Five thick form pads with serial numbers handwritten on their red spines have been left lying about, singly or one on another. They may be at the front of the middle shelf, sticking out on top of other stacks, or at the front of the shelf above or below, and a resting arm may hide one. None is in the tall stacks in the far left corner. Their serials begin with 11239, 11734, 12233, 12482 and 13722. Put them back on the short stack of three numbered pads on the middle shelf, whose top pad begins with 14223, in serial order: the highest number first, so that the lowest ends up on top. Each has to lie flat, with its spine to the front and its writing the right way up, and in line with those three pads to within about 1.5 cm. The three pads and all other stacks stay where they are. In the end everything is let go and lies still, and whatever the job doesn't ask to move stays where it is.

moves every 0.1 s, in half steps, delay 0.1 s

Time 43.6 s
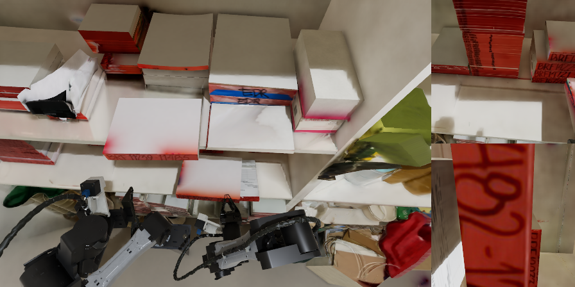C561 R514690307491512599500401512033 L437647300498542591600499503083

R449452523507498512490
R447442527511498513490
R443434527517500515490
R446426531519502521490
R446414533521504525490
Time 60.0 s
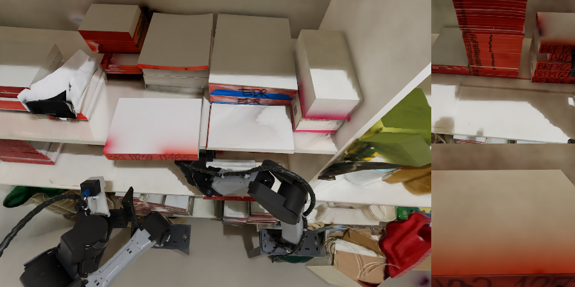C561 R491684364505522597600499495077 L437647300498542591600499503083

hold
hold
hold
hold
hold
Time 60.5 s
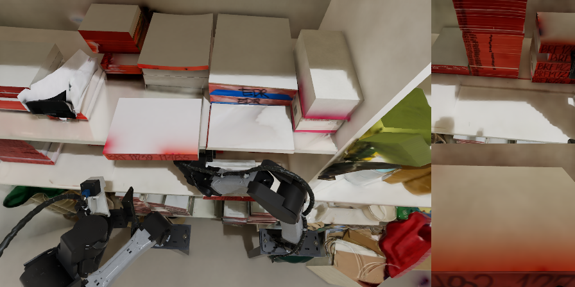C561 R491685364505523597600497495077 L437647300498542591600499503083

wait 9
R502498472502500498500
R507500442502500494500
R519500439503500478500
R537500446504500464500
R557496471506502454494
R563496483505502448494
R563494487505500446493 L510512503498504508500
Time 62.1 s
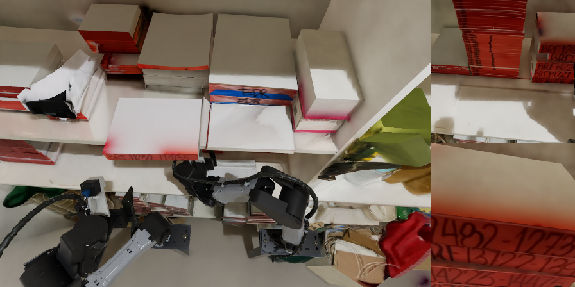C561 R493687355504522598598479501072 L437647300498542591600499503083

R563492489505500444500 L520524507497508516500
R564492491507500444494 L533538514493514526500
R564492491507500444500 L537542516494516532500
R561492489505500444494 L541544524496522536493
R559490487505500446500 L546542532496524540493
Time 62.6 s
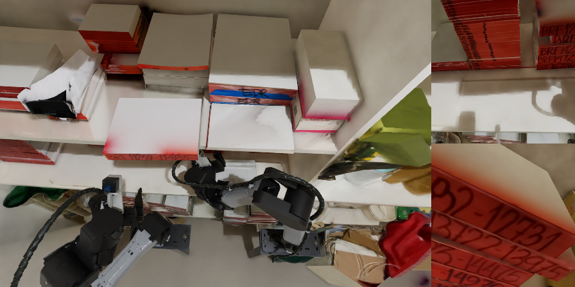C561 R502690353507519598585447504063 L442657303494549587598517497080

R557488487505500446495 L549534545500528542491
R557490485505500446500 L549524557504528544495
R557492485503500446500 L550514571508532544493
R557492485503500446500 L548506580512532541495
R546488490504502462500 L537490562514526529500
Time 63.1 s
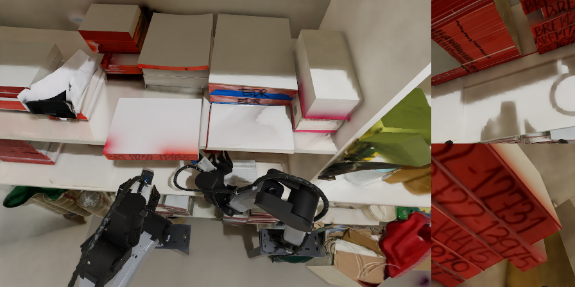C561 R509691351508516598562422507058 L450667313492551586588544482068

R545488488504502460500 L534490566516526529494
R547490487504500458500 L530490572520524533495
R555494485501500450500 L529500585520528537493
R557494485501500448500 L535498590522536541495
R549492487501498452500 L543490592524544541500
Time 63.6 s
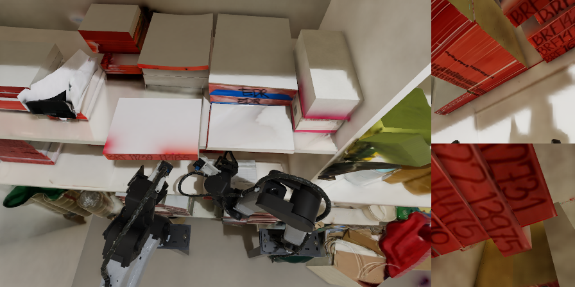C561 R515692349510514599541409509058 L452672324489547588576561476060

R546492490502496454500 L543486592528546543500
R540492492502496460500 L535482586530542542500
R534492494500496466500 L526482583532540542500
R528492495500496472500 L526480577534540540500
R528492496501496474500 L524480573536540540500
